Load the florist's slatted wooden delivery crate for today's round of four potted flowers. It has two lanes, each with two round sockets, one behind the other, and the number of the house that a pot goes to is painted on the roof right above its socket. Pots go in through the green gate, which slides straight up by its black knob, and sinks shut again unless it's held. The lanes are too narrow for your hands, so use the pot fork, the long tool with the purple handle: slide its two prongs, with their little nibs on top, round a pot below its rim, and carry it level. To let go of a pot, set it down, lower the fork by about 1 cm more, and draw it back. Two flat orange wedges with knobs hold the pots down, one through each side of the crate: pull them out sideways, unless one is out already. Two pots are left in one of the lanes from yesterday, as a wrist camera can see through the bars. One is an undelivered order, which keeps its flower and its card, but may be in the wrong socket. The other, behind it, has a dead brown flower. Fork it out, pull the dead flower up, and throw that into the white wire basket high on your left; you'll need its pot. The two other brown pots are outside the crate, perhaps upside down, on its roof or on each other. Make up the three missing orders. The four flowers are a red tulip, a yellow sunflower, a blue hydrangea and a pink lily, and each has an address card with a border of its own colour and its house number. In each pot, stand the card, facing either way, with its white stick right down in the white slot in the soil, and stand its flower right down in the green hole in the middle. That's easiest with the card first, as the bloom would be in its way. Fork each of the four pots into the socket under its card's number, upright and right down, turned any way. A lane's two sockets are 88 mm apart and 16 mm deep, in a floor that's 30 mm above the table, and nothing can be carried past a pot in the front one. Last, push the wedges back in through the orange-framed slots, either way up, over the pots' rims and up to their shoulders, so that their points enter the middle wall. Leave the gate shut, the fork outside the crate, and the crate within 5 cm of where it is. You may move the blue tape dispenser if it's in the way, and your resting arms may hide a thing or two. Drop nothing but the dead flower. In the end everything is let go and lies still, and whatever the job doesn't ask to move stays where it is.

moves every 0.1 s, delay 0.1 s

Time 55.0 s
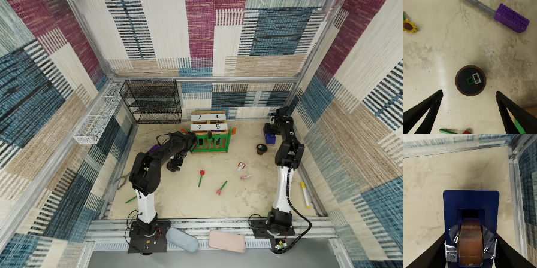C550 R621718433506591542599500488062 L455703364458591505512500599092

R508497510506499499490
R507499508505499499490
R505502506504499500490
R505501504503499500490
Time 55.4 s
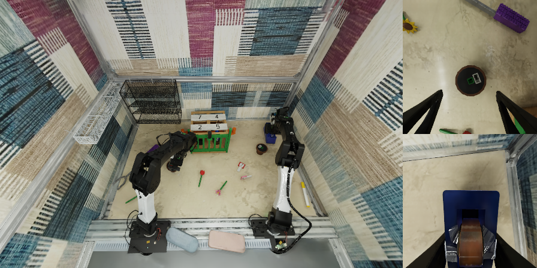C550 R622719435506589544599499488062 L455703364458591505512500599092

R504501502
R504500502
R504500502
R504500502
R504501502
R504500502
R504501502
R503501502
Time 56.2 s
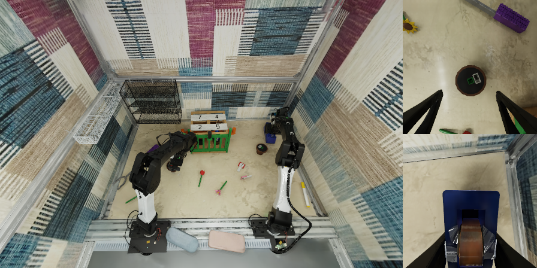C550 R622719435506589545599499488062 L455703364458591505512500599092

R503501501
R502501500
hold
hold
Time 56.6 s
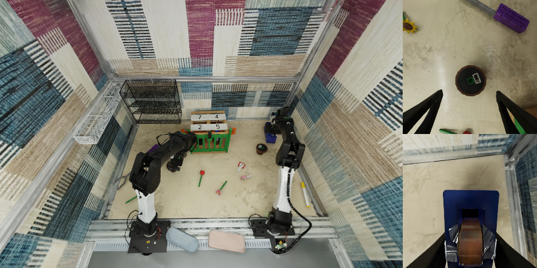C550 R623719436505588546599500489062 L455703364458591505512500599092

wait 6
R501501499500500500532 L501499503501507500500
R501501499500500500532 L501499506503513501500
R501500499500501500527 L500497507504519501494
R497493502 L501491508507523501494
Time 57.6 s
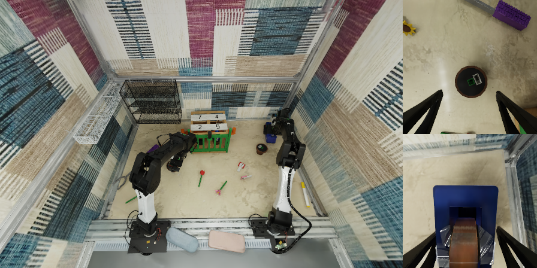C550 R625721434506589545599500488092 L455706363457590506519503598090

R493492503 L502484511509526500491
R493492503 L503482514510528500494
R496492502 L503484517510528500493
R496492502 L502486519509528501495
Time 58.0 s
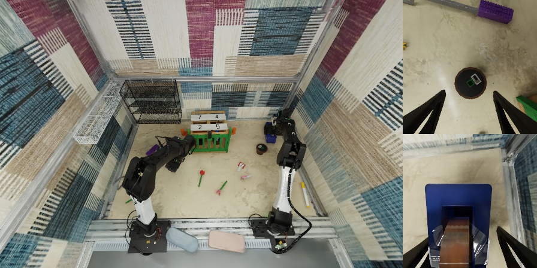C550 R625721434506589545599500488092 L454704364461590520542498591080

R496487499 L503486521510528501493
R497482495 L503485523510528501495
R498474489500500500500 L504484524511528501492
R499467483 L504483526511528501494
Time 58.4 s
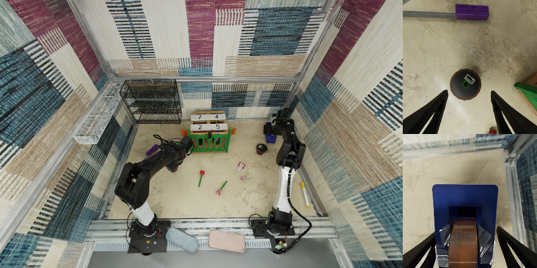C550 R624720434505589545599500488092 L454703366467589532565496576071

R496458480500499500500 L505484525510527500493
R494455477500497500500 L507484525510526499495
R493459478500496501500 L508484523509522498500
R485464481501492501491 L510485521509520498495
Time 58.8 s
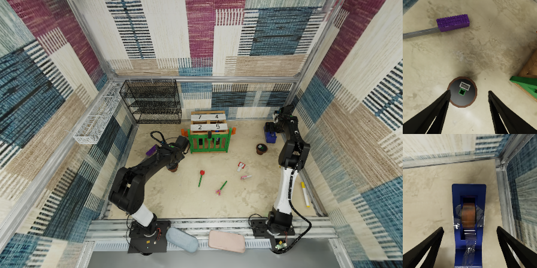C550 R622706430506588548599499489092 L453702370473587542580496559064

R475468485501489502491 L510484521509520497495
R468470487501486502494 L510485520509520497500
R472477490501488502500 L509484518509515497500
R468477489502486502489 L510483520510516497495
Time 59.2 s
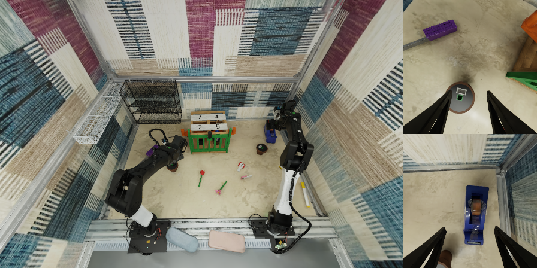C550 R616696428501586551600500498083 L454702373480586547589495546060

R466477488503484502489 L510483521510518496495
R465476488503483502494 L508482521510519496500
R460474490505481503489 L509481523510520497495
R456475489506480503489 L511479525511522497495
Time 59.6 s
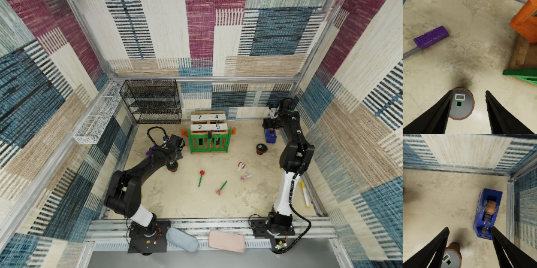C550 R606690426492584554599501512068 L454701376488585551594494533053

R461481488505482503494 L512480524511521497500
R460482490506481502489 L511480525511522497500
R458483493508480502489 L512480526512523497500
R464486494507482502494 L511481524511521497500
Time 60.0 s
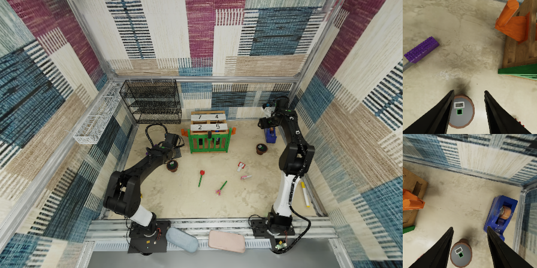C550 R594686423481582554596503529053 L454700381498584554599493515051

R461488494508481503494 L512481526511522497495
R459490494509480503494 L513481528511523497495
R465492493508482503500 L512482527511520497500
R461494494509481503500 L513480531512522498500
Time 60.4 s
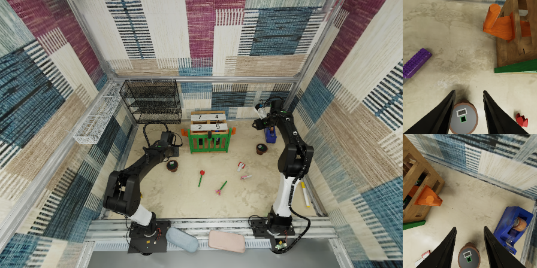C550 R582685421470579554589503545047 L454700384507583555600492498047

R458495495511480503500 L514477534513523498500
R464496495509483502500 L513475533513521497500
R463502494508483502500 L512475533513521497500
R464508494508483503500 L512476532512522497500
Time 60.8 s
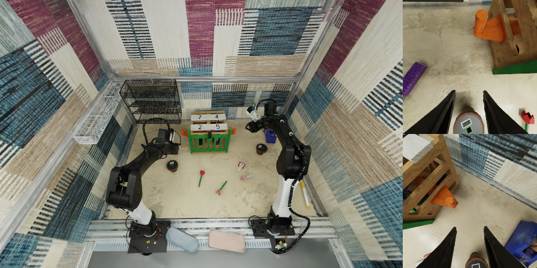C550 R571687420460575553581501559047 L455700389517582555598492482047

R467513492507485503500 L512477532512521497500
R468517497505487503500 L512477534512523497500
R470517503505489502500 L512478534512526498500
R479509506504493502500 L512478538512529498500
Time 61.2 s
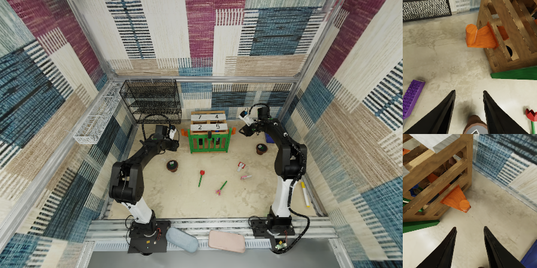C550 R561692419453573550573500568047 L455698396527579554593493464047

R488512503502495502500 L512479539511530498500
R496515500499497501500 L512479538511527498500
R499516499498498501500 L511480534511523498500
R499517498497498501500 L511481528510519497500
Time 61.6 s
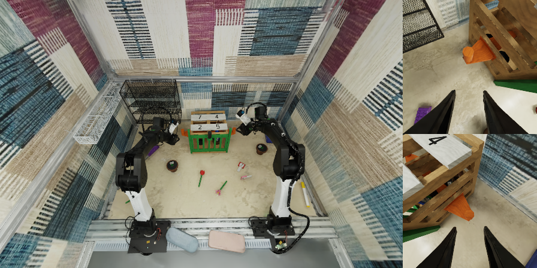C550 R558690420452570552571497570047 L456696408539577551583495445047

R499517498497498501500 L510481523509516497500
R499516498497498501500 L511485519508512497500
R499511498 L512489516507510497500
R499504499 L513492514507508497500
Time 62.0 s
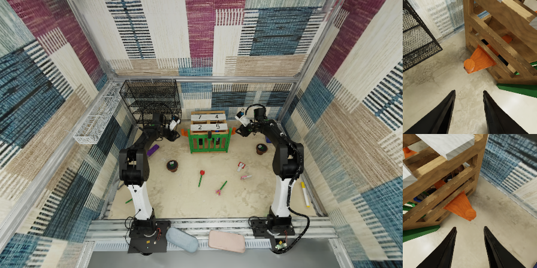C550 R558695419450572549570500572047 L457696412543576549577496437047

R499498500 L513492515507507496500
R500497501 L513490515507506496500
R500498500 L513488517508506496500
R500498500 L513487518508506496500
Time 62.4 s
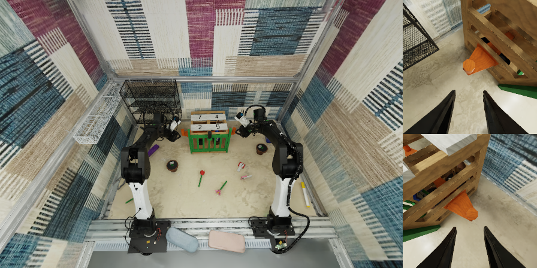C550 R557695419449571549569500572047 L457698414544576547576496435047

R500498500 L513487515508506496500
L513486513508506497500
L512485511508505497500
L512484510508505496500
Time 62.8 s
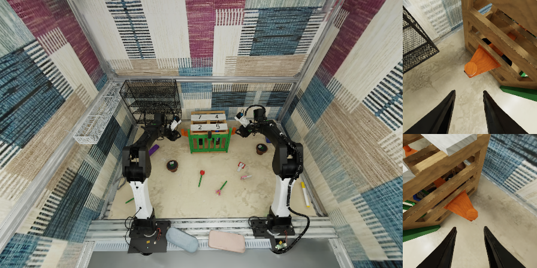C550 R557695419449571549569500572047 L458699415545576547575496434047

L511484511507505496500
L511484511507505496500
L509486510507504497500
L507490506505503498500
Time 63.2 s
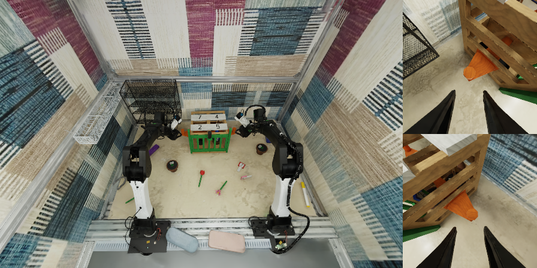C550 R557695419449571549569500572047 L460696417548573548573497432047

L504495503503501499500
L501497502
L500498501
hold
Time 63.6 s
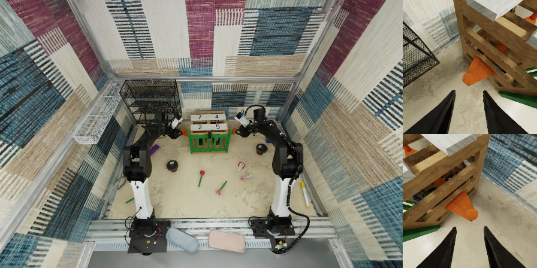C550 R557695419449571549569500572047 L461695418549571550572498431047

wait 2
R498504505501500501500 L502505504500500499500
R495509510 L505510509
R492514513501500502500 L508515512
R492519514 L509518513
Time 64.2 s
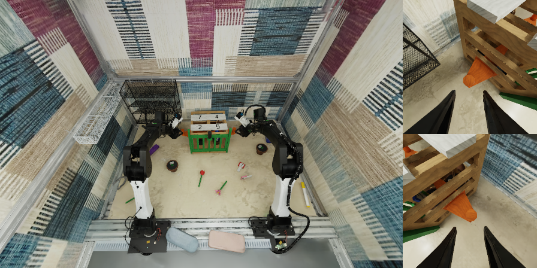C550 R557696421449570550569499572047 L462697419550571550572499430047

R492519514 L508515511
R491514513 L505510511500499498500
R492506511 L502504509
R493504510 L502503508
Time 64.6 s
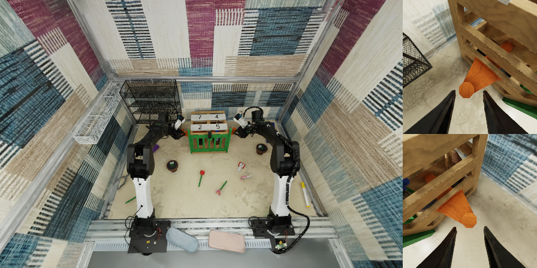C550 R556701423449571549569501572047 L464701422551571549571498430047

R493505510 L503505507
R493508510 L504506507
R492511510 L505509507
R493511509499500501500 L504508506
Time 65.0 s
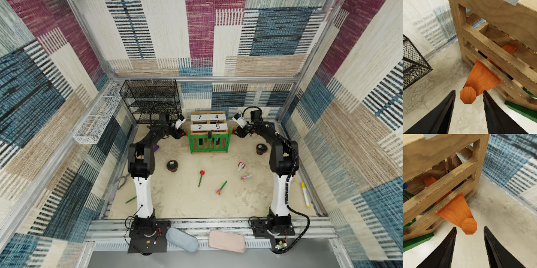C550 R554702424448570549569500572047 L466702423551570549571498430047

R495508508 L502506505
R496505507 L500503505
R497504505 L499501504
R497504505 L499502504
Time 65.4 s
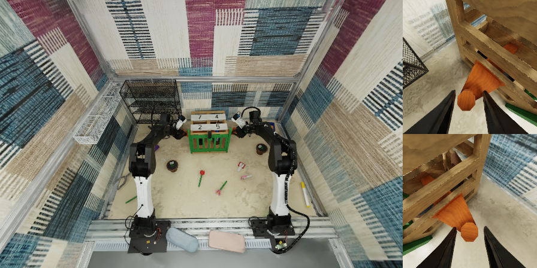C550 R554703425448570549569501572047 L466703423552570549571498430047

R497504505 L499503503
R497503505 L499503503
R498504504 L499502502
R498503502 L499502502
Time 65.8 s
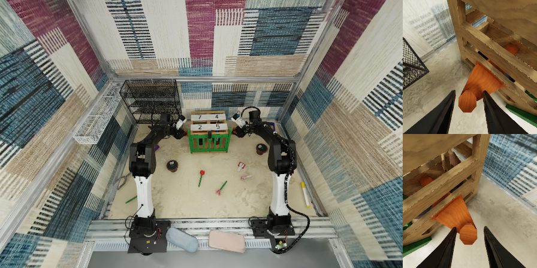C550 R553704426448570549569501572047 L466704424552570549571497430047

hold
hold
hold
hold
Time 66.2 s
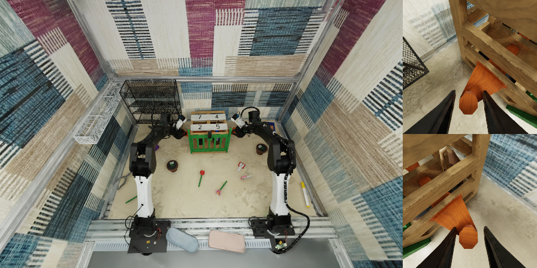C550 R553704426448570549569501572047 L466704424551570550572497430047

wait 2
L499500500500500501495
L499500500500500501495
L500500500500501501495
L500501499499501501495
L500501498499501500495
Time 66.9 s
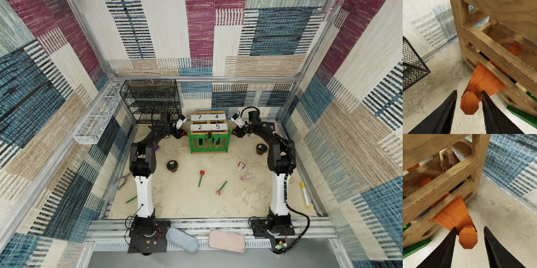C550 R553704426448570549569501572047 L466703425551570550572497431040

L500502497499501500495
L500502497499501500495
L500502497499500500495
L500502497499500500495
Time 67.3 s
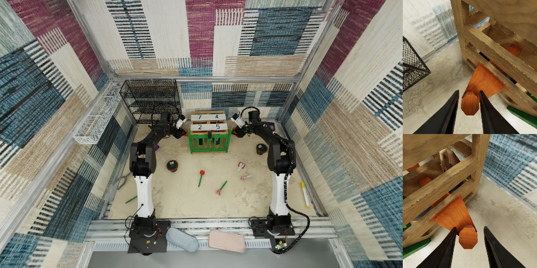C550 R553704426448570549569501572047 L466703425551570550572497431033

L500501498499500500495
L500502498499500500495
L500501498500500500495
L500501499500500500495
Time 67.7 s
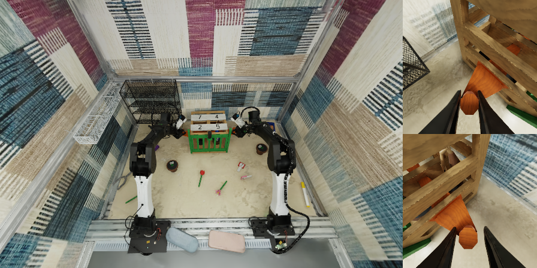C550 R553704426448570549569501572047 L466704424551570549572497431026

L500501499500500500495
L500499500500500500495
L500499500501500500495
L500499500501500500495
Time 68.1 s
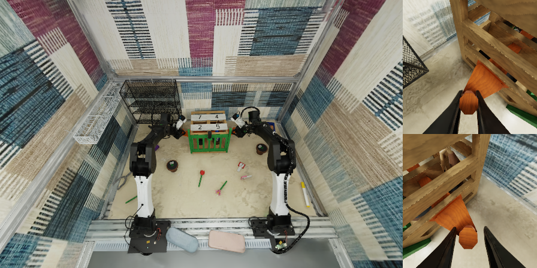C550 R553704426448570549569501572047 L466704424551571549572496431022

L500499500500500500495
L500499500500500500509
hold
hold
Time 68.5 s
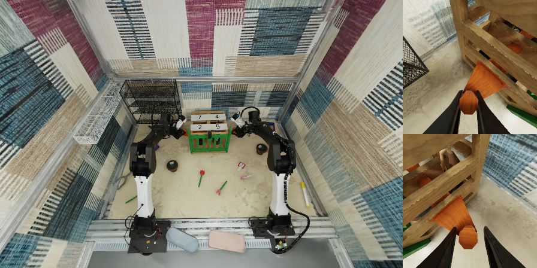C550 R553704426448570549569501572047 L466704424551571549572497430022

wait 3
L494500499
L487500498
R499500499 L484500498
R498500498 L482501497
R498500498 L480500498
R499500498 L478499499
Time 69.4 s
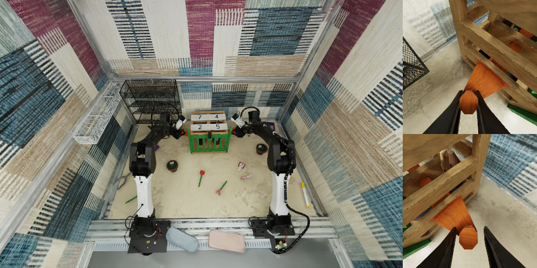C550 R552704426448570549569501572047 L465704424552570549570497429022

L482499499
R501500498 L490498500
R501500498500500500495 L498497500
R501501498500500500495 L499496500
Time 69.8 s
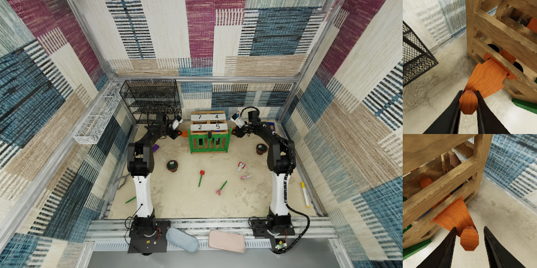C550 R552704426448570549569501572045 L460705424551571549572496431022

R501501498500500500495 L499496500
R501500498500500500495 L499496500
R501498499500500500495 L500497500
R501497499500500500495 L500497500
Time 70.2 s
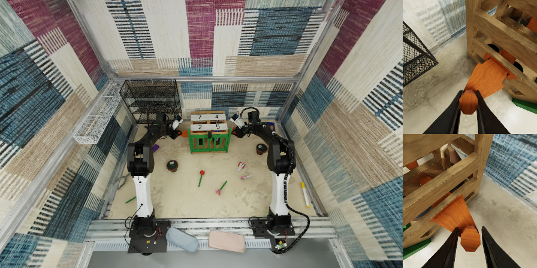C550 R552705426448570549569502572038 L460705424551571549572496431022

R501497499500500500495 L500497500
R501497499500500500495 L500497501
R500497499500500500495 L500497501
R500497499500500500495 L500497502
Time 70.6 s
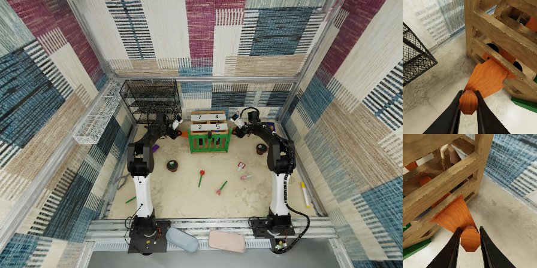C550 R552705426448570549569502572032 L460705423551571548571496430022

R500497499500500500495 L500497502
R500497499500500500495 L500497502
R500497499500500500495 L500497502
R500497499500500500495 L500497502
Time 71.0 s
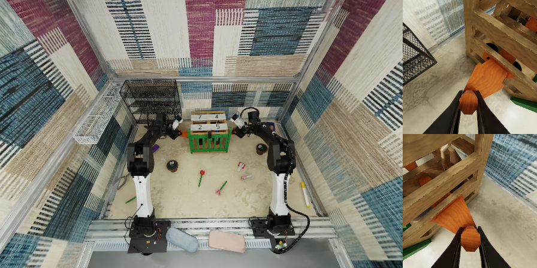C550 R552705425448570548569502572025 L460705423551571548571496430022

R501498500500500500495 L500498502
R500499500500500500495 L500498503
R500499500500500500495 L500498503
R499499500500500500495 L500498502
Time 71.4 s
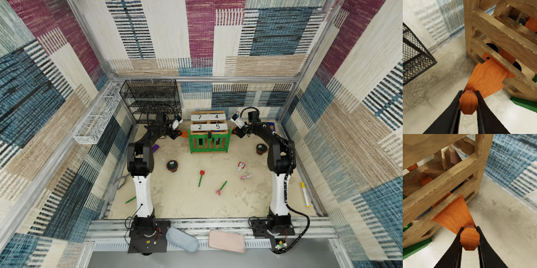C550 R552704425448570548569502572022 L460705423551571548571496430022

R500499500500500500509 L500498502
L500498502
L500498502
L500498502
